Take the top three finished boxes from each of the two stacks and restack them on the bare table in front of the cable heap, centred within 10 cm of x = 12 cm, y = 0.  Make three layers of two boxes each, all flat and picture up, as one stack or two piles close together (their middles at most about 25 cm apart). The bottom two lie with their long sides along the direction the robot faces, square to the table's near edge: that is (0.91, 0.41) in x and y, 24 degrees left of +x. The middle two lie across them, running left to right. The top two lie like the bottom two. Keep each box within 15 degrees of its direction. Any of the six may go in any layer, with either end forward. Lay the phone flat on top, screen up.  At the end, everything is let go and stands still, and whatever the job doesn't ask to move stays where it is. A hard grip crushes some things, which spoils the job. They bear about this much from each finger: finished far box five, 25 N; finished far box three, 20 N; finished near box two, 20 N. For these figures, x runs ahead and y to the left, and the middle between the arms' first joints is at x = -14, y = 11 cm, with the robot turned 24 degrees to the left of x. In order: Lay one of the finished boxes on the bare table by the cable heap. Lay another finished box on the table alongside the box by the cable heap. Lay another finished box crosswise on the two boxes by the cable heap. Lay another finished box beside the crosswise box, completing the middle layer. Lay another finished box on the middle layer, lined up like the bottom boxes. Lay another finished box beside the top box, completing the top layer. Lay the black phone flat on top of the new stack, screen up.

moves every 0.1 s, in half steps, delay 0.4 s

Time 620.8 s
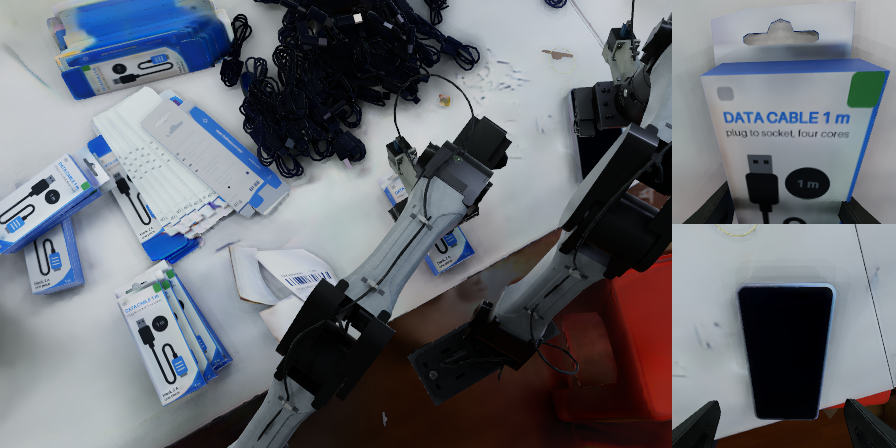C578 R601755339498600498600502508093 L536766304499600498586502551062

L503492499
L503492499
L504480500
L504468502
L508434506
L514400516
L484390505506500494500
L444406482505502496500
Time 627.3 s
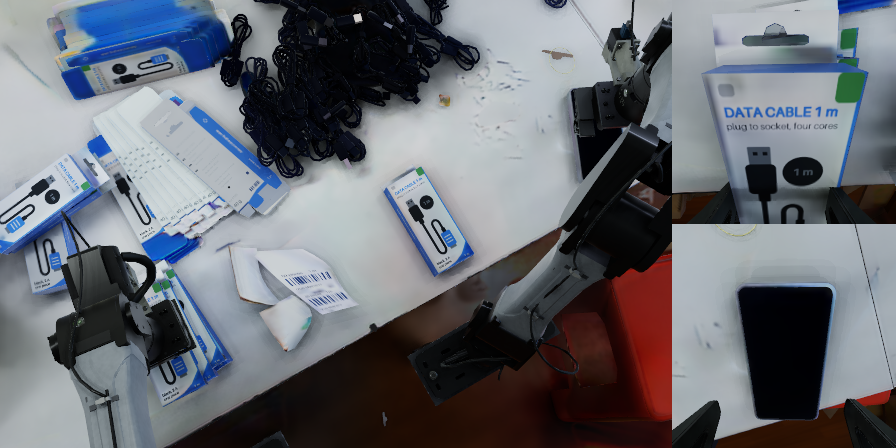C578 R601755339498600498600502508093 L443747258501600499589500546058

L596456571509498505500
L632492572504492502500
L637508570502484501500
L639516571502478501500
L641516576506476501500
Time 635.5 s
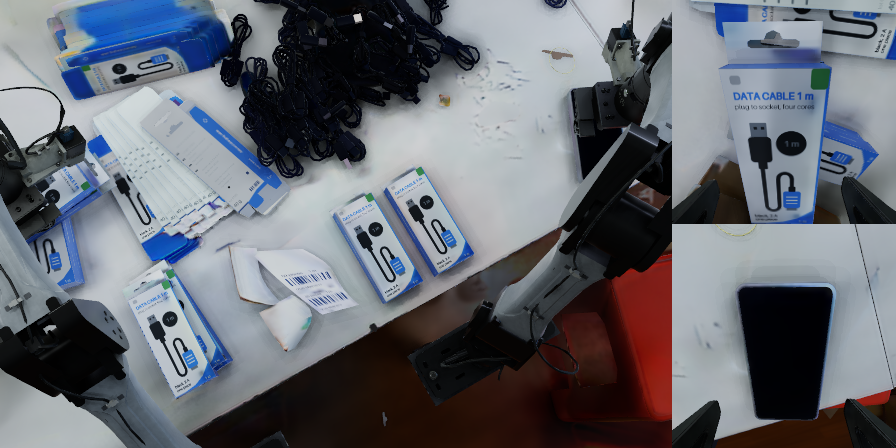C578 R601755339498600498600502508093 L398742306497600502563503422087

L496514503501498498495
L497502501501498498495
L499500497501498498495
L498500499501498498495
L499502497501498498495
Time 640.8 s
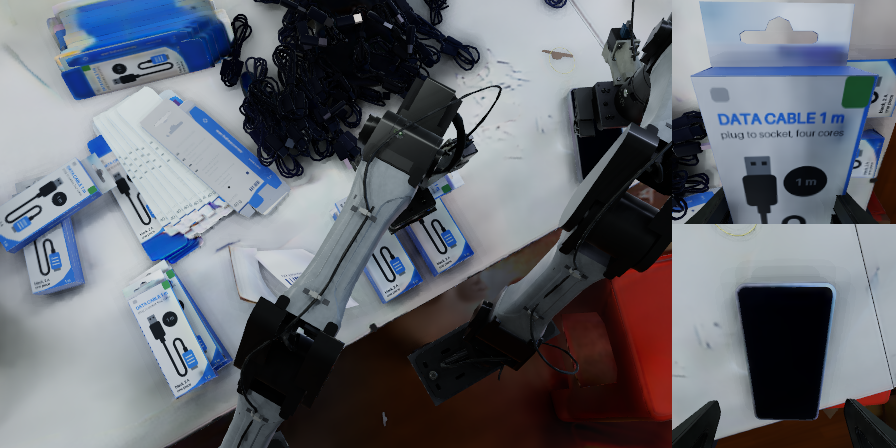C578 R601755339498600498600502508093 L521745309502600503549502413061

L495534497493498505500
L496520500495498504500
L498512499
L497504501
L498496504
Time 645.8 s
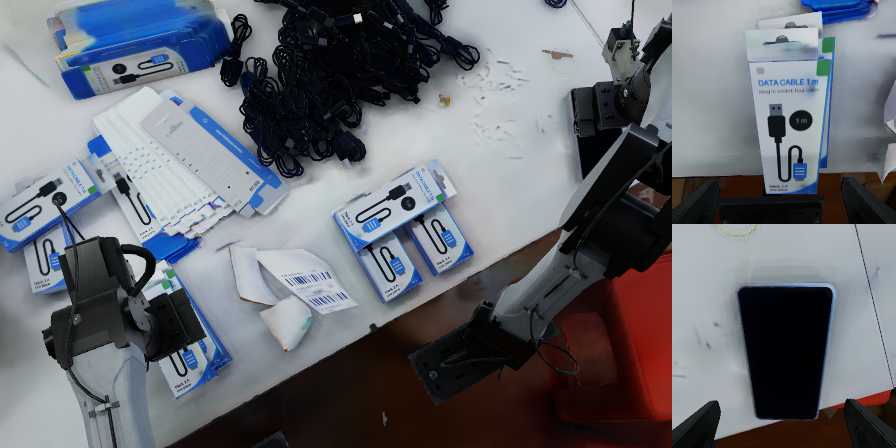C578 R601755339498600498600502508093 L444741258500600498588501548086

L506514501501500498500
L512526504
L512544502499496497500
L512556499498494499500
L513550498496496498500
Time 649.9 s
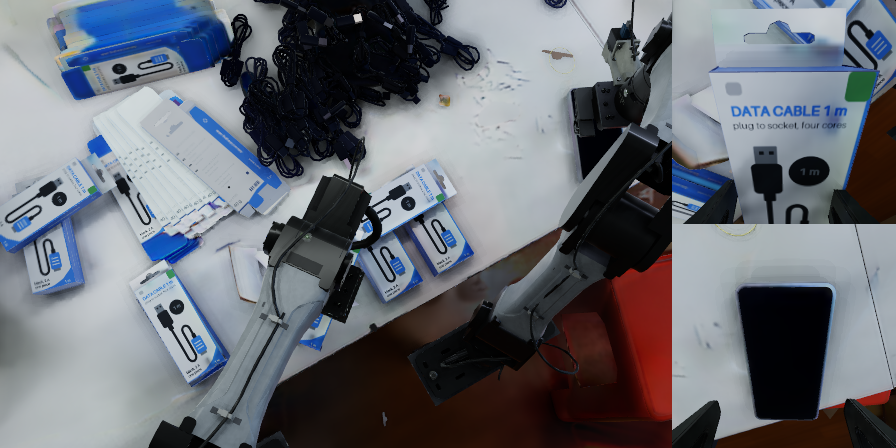C578 R601755339498600498600502508093 L499743277499600497591500459062

L589534533503548499500
L549538519502528501500
L517520511502514501500
L511504513505508498500
L510496512505506498500
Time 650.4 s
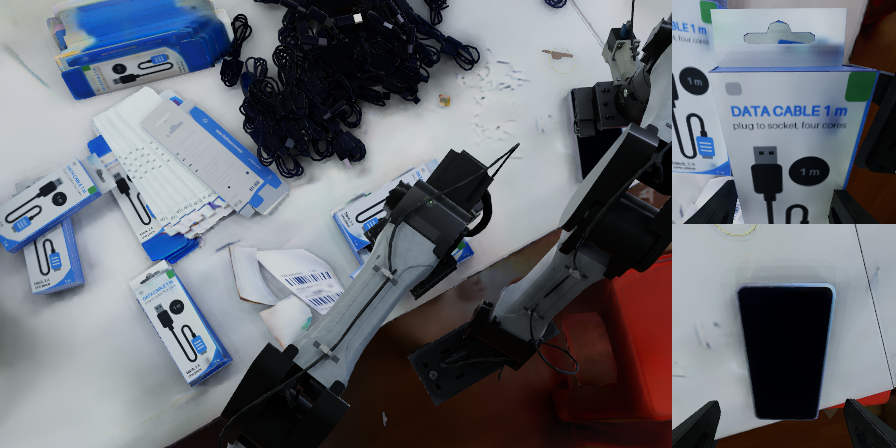C578 R601755339498600498600502508093 L528748288499600498559499419062

L509496509505504498500
L507494508
L505494507
L506494506
L503494506
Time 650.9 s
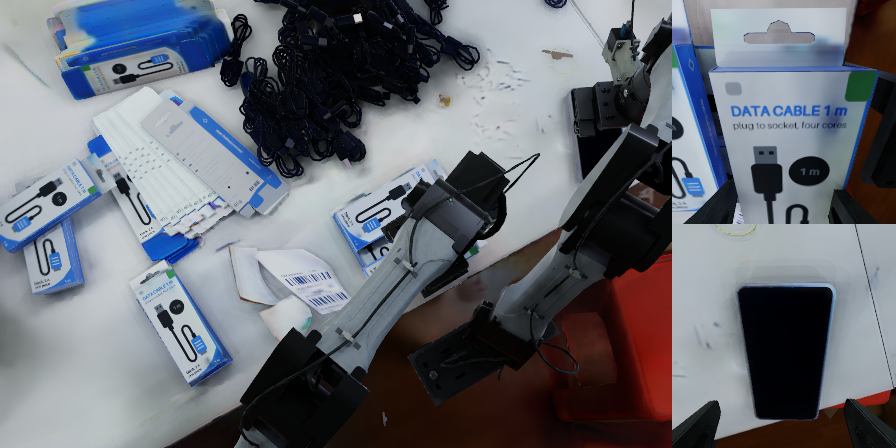C578 R601755339498600498600502508093 L531752288498600497553499415062

L503496506
L501498503
hold
hold
hold
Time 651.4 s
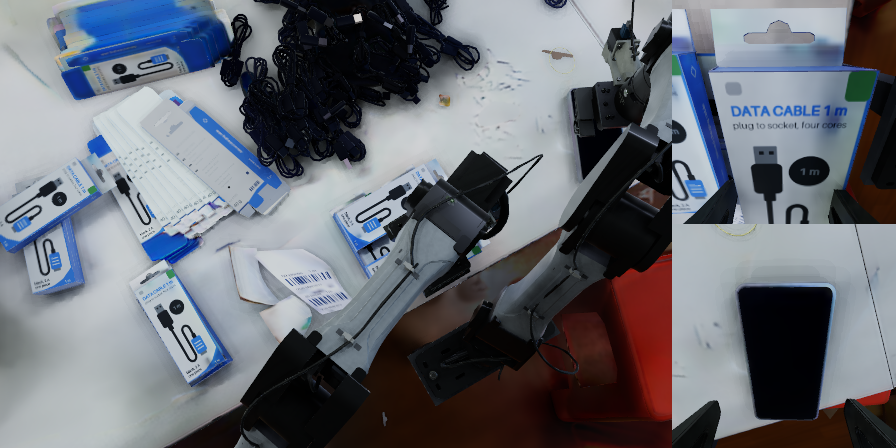C578 R601755339498600498600502508093 L532751289499600498552499414062

L499512502
L500524500
L497540496
L489556487493500505500
L486552484492500507500
L484546483490500506500
L486534484492500507520
L488526485493500505520
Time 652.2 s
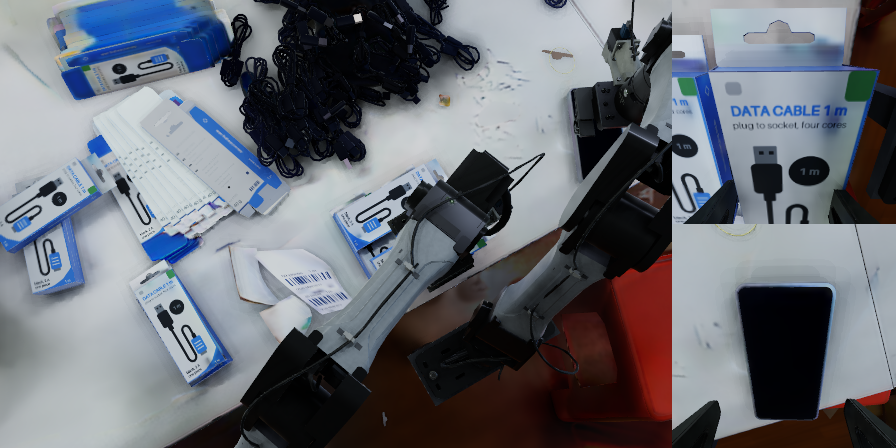C578 R601755339498600498600502508093 L534753291502600503552501414062

L488524485493500505511
L488524485493500505500
L486524484493500505500
L486524484492500507500
L490504488493500505500
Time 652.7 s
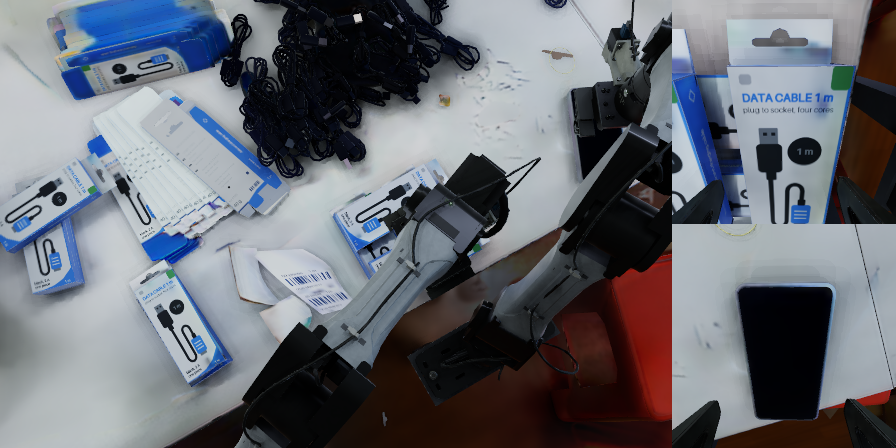C578 R601755339498600498600502508093 L533756291501600502551501414081

L496482495
L503438504
L511396517
L460394529507500495506
L405414534508498493506
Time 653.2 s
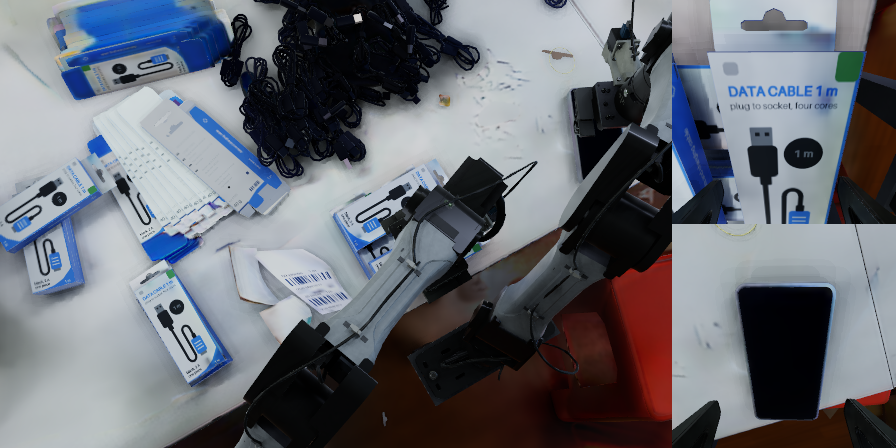C578 R601755339498600498600502508093 L532758289499600499551500414081

L346440527505496496500
L319446526505496496500
L320452520507500495500
L328462518507504495500
L327468515506504497500
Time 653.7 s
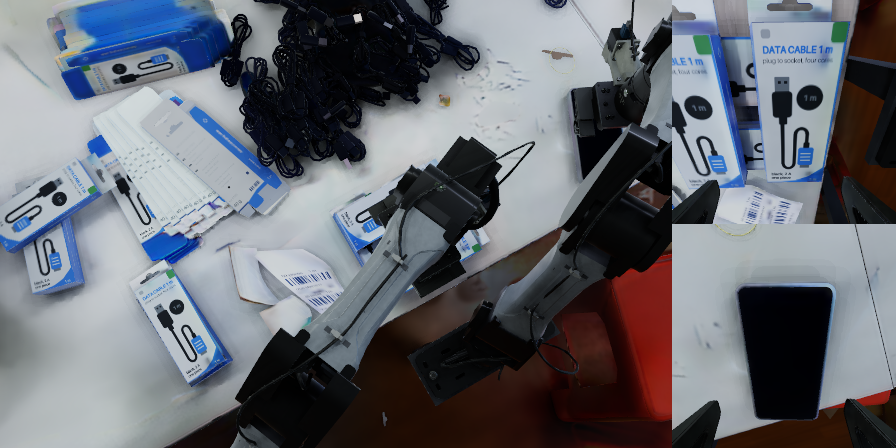C578 R601755339498600498600502508093 L524746291497600496552498415086

L329468516506506497500
L329468516508506497500
L328468513508508497500
L326468512507508499500
L327466515507508499500
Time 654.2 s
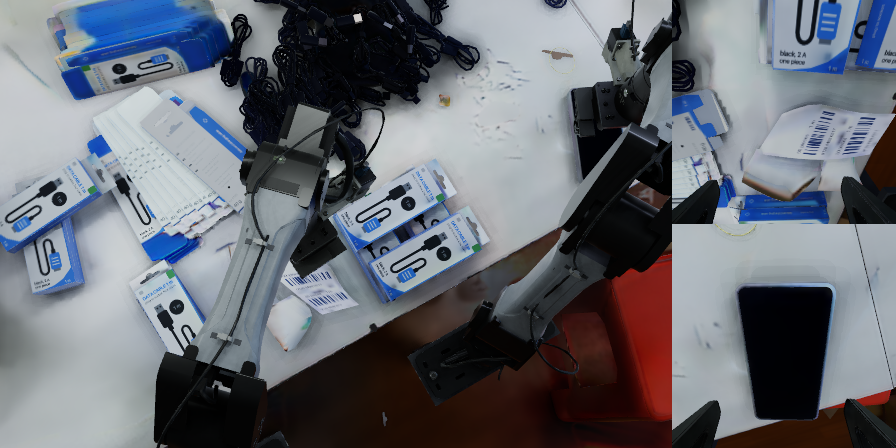C578 R601755339498600498600502508093 L485742296498600495558497419086

L328466522509508500500
L328480522504508500500
L327488519502506501500
L327490519503506499500
L331500520506506501500
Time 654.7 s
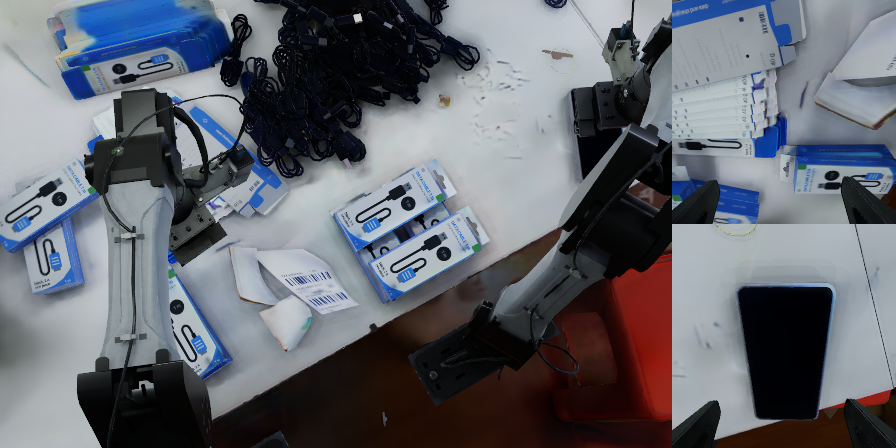C578 R601755339498600498600502508093 L448738299499600498561499421086

L336508520508506502500
L388522511504508500500
L435534507503508499500
L477520501501506498500
L493502505
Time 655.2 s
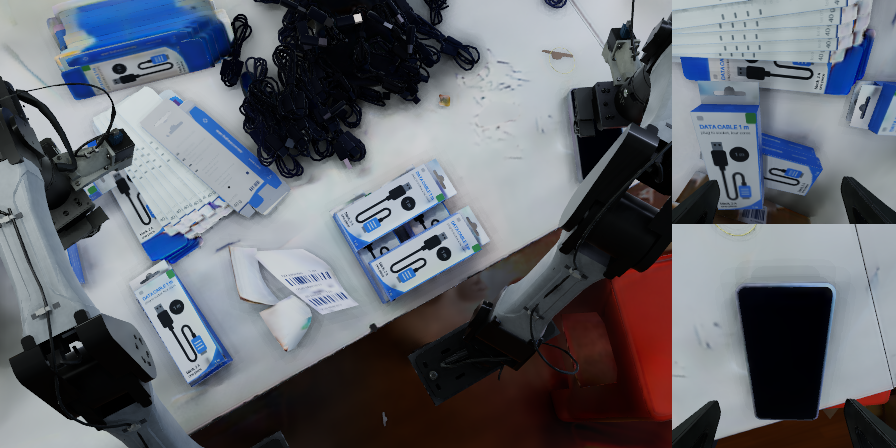C578 R601755339498600498600502508093 L411738303500600498562499422086

L494492506
L494492506
L494492506
L494492506
L495494504
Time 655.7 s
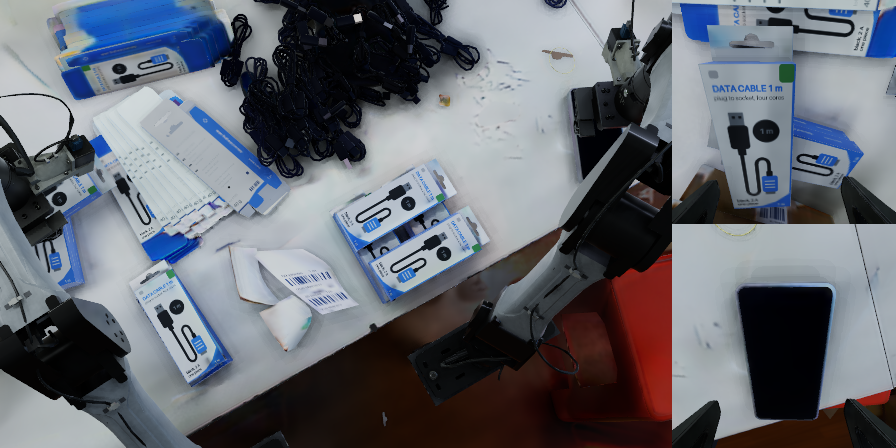C578 R601755339498600498600502508093 L400743303501600497560497420086

L497498501
hold
hold
L493506510502500501500
L483510518505500503500
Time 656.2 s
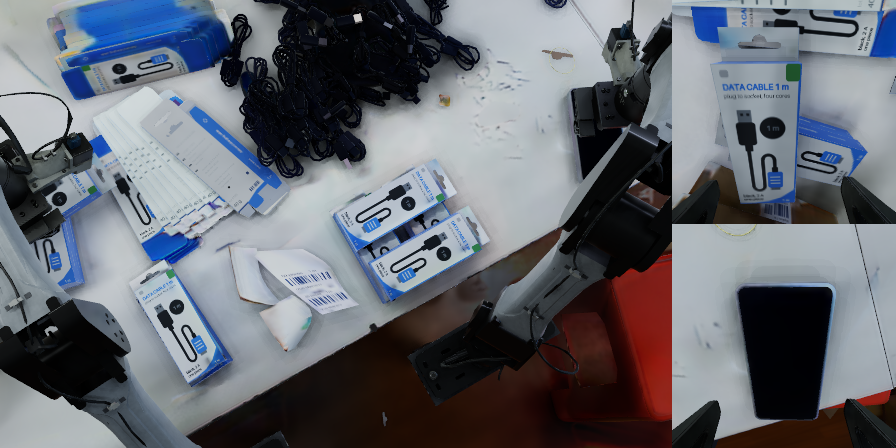C578 R601755339498600498600502508093 L400742304499600499560499420086

L484520517504502502500
L489526508500502500500
L493528501496500498500
L495530497495500497500
L497534496
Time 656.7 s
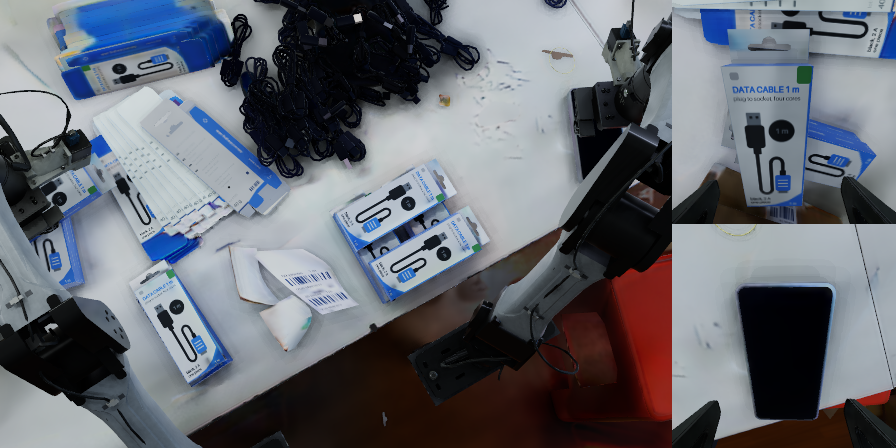C578 R601755339498600498600502508093 L399743306499600500559501420086

L496534498
L499532493496498498495
L498524495496498498495
L498512495498498499495
L498508495498498499495
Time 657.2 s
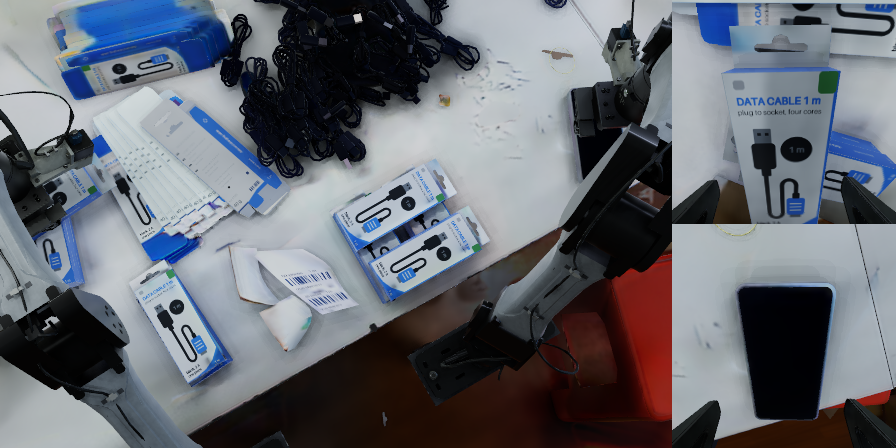C578 R601755339498600498600502508093 L397749308499600500559500419086

L500508491496498498495
L500508491496498498495
L500508491496498498495
L500508491496498498495
L500506491496498498495
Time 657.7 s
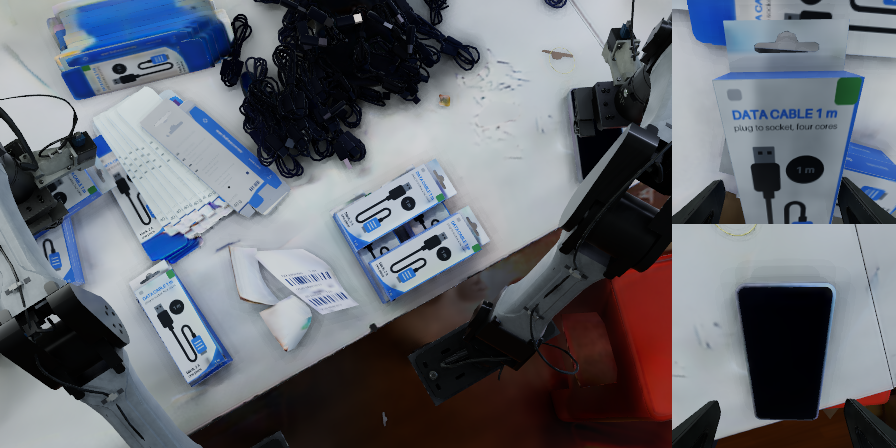C578 R601755339498600498600502508093 L397753308499600500559500419078

L499504493498500499495
L500504496498500499495
L501500498498500499495
L499496502502500501495
L498496504502500501495
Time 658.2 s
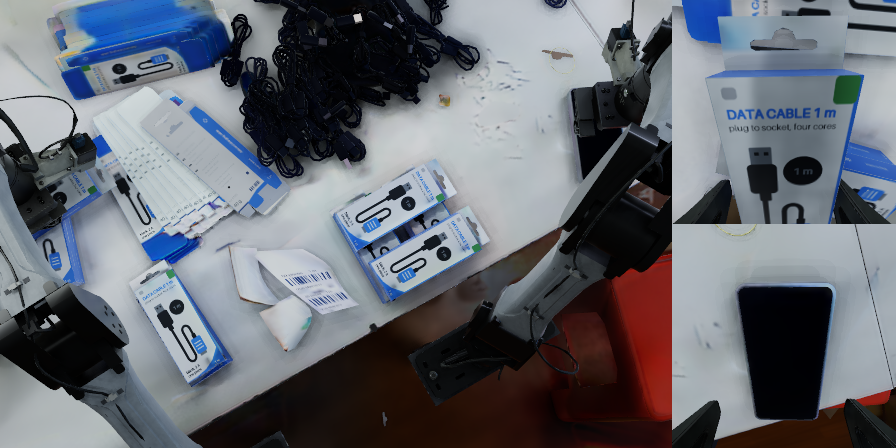C578 R601755339498600498600502508093 L397753307500600499559499419069

L500496500502500501495
L499496502
L500496500
L500496500
L500496500500500500508
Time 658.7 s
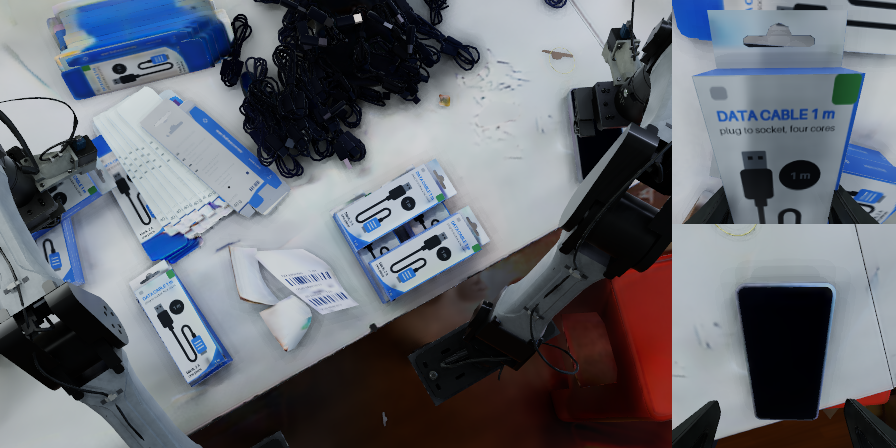C578 R601755339498600498600502508093 L397754307500600498559498419061

L499484502
L498470504
L499440511510500507500
L501420516517500511500
L559420508507490504500
L611410509500478500500
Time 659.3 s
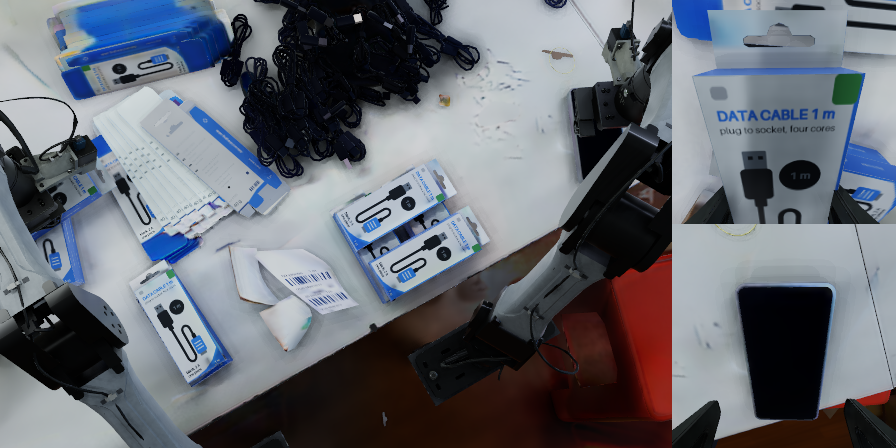C578 R601755339498600498600502508093 L397753307501600498559498419061

L657424506500462500500
L676448509504448502500
L676464500504436502500
L668468494504428502500
L665472496505424503500
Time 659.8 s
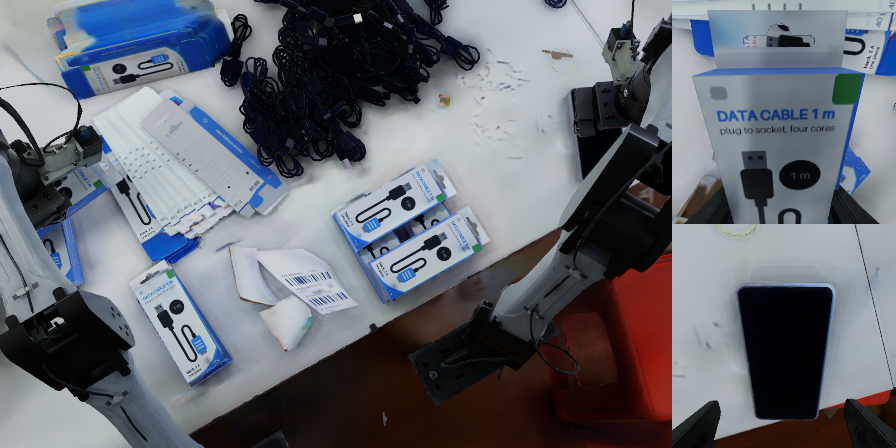C578 R601755339498600498600502508093 L406744307501600497563497422061

L665474496505424503500
L666472495505422503500
L665474496505420503500
L665474496508420502500
L665474496508420502500
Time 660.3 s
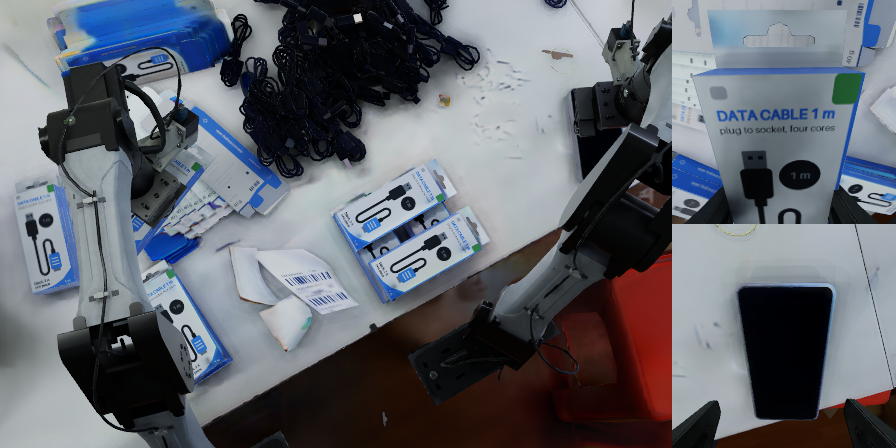C578 R601755339498600498600502508093 L442742307500600496584497446061

L663474496506420501500
L662474497506420501500
L664474503508420502500
L664490503504420502500
L664504498499420502500
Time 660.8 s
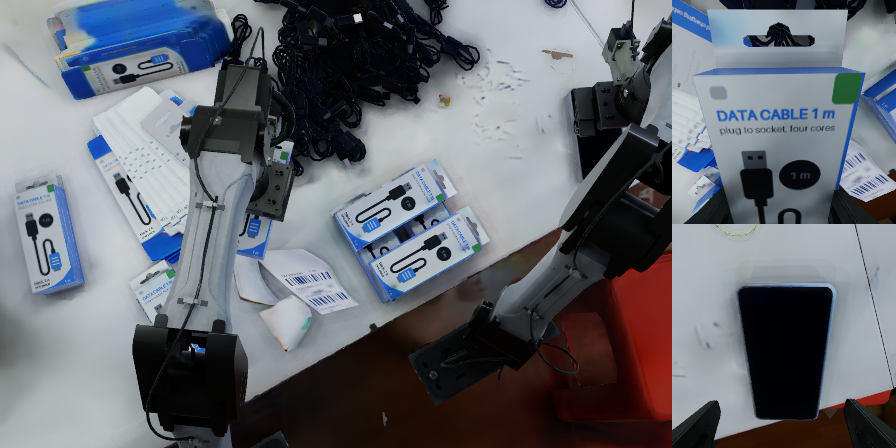C578 R601755339498600498600502508093 L477741305500600495599500483061

L663508500501420503500
L657516502506430497500
L650524502513442493500
L598532499506458497500
L555536502502472501500
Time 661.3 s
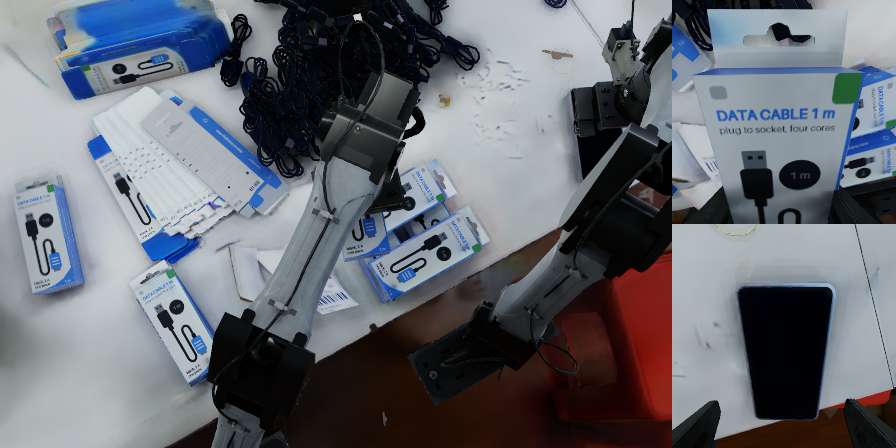C578 R601755339498600498600502508093 L512738305500600498597501524061

L522526505501482503500
L509512509503488504500
L506500510504494502500
L503498508504496502500
L500500504
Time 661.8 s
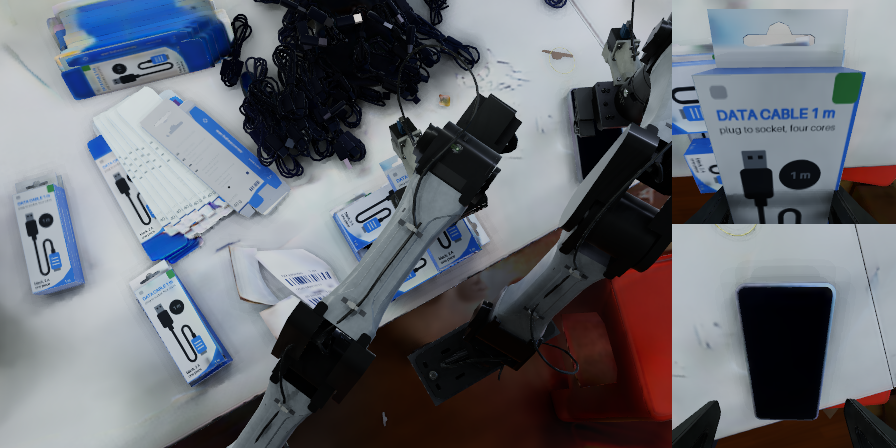C578 R601755339498600498600502508093 L536745303502600499588499547061

hold
L500502504
L498502504
hold
hold
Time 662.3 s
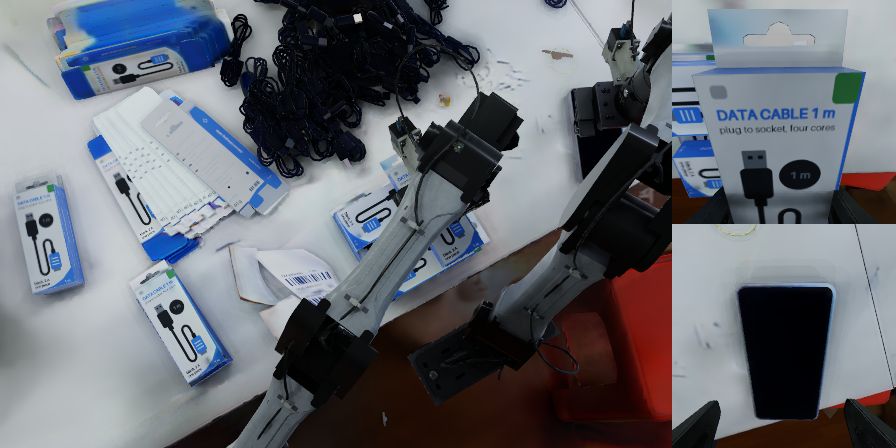C578 R601755339498600498600502508093 L537745304503600500586498551061

hold
hold
hold
hold
L501512498
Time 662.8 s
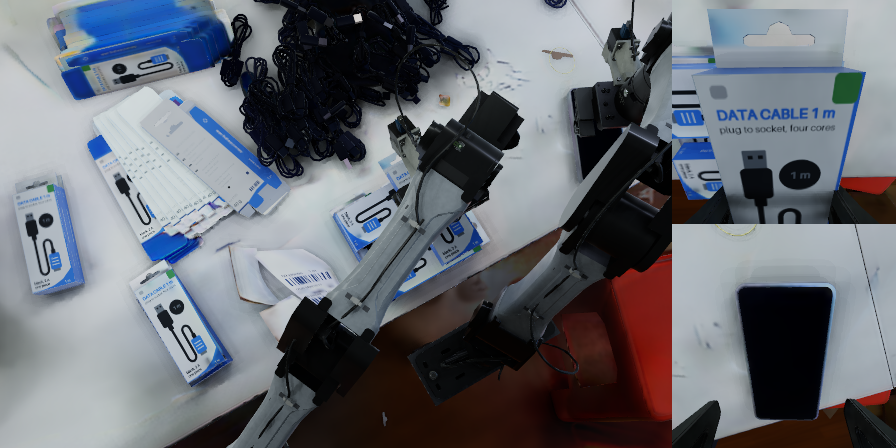C578 R601755339498600498600502508093 L536746305502600500586498551061

L501524498496500503500
L498540495495500504500
L500546496
L499542493
L498522490
L500502496500502500521
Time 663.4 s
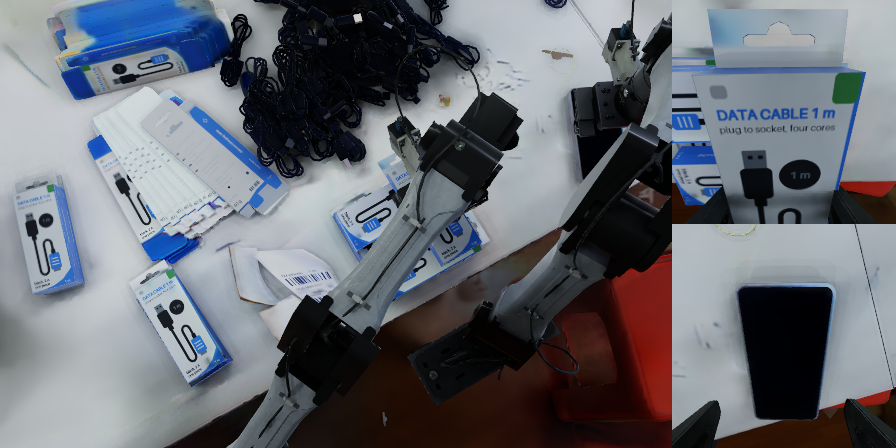C578 R601755339498600498600502508093 L536748305501600500586499552061

L500500496500502500521
L500498496500502500511
L500498496
L500498496
L500498496
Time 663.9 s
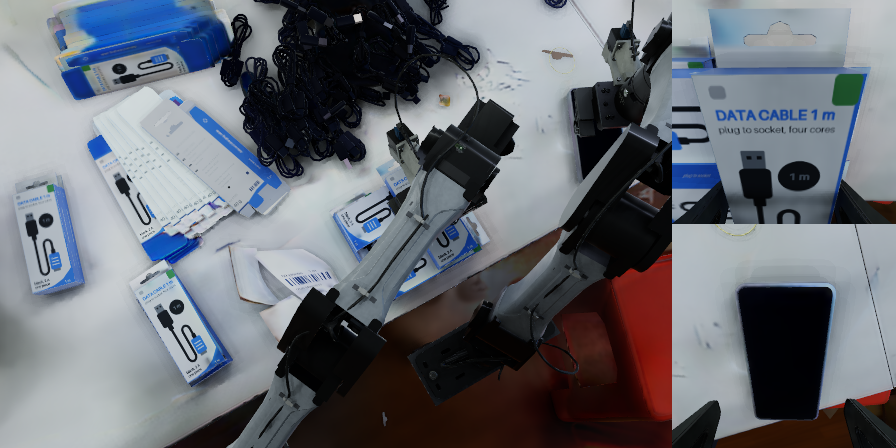C578 R601755339498600498600502508093 L536754305499600498586502552076

L501482498
L504466502
L508426511512500490500
L513404518520500483500
L460410490506500494500
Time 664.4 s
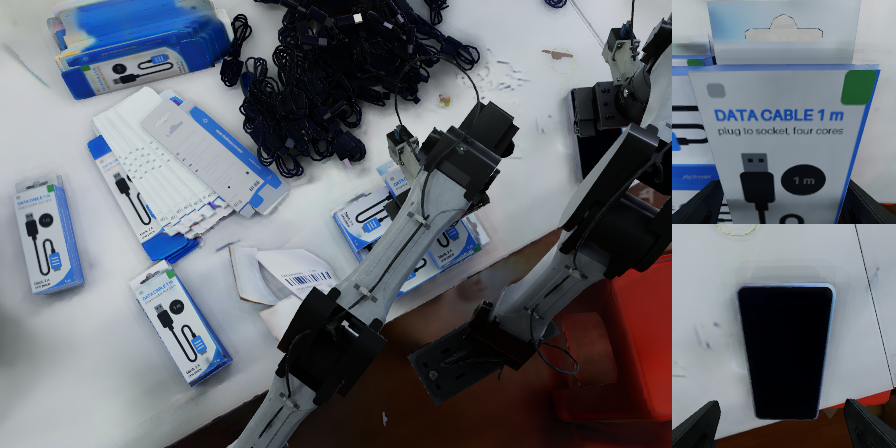C578 R601755339498600498600502508093 L536755304498600497586503551081

L413398468497500501500
L370420447497500501506
L346456444501498498506
L337482436
L341492429500500500500
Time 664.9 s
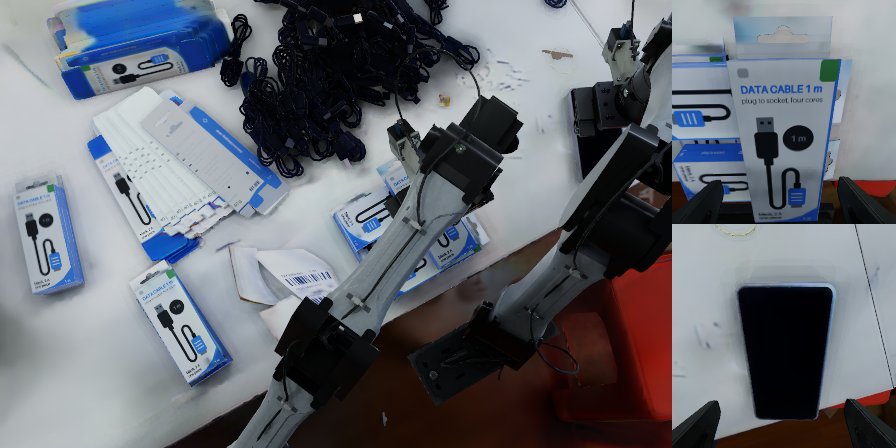C578 R601755339498600498600502508093 L534745302500600499586501551081

L344496431
L346496432
L345496434
L348498433504506497500
L348502433503508499500
